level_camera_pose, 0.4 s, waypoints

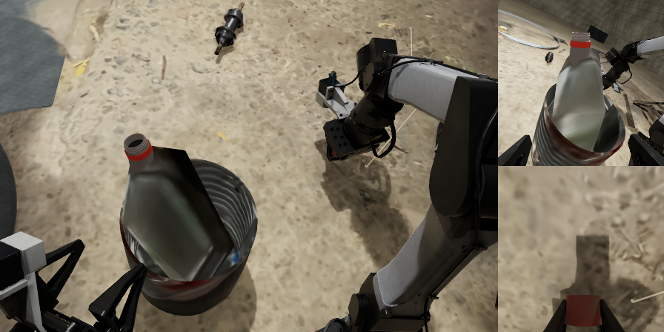R 266 671 450, -6 99 11, 91 1 41, 31. L -92 497 162, 48 11 87, 82 -41 -40, 95. Camera 717, 12 85 51, 99 -14 0
R566668362494599511591501541031 L477624290548511587582459460095

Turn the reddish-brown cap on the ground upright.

R567666361512596476592498539025 L477624291
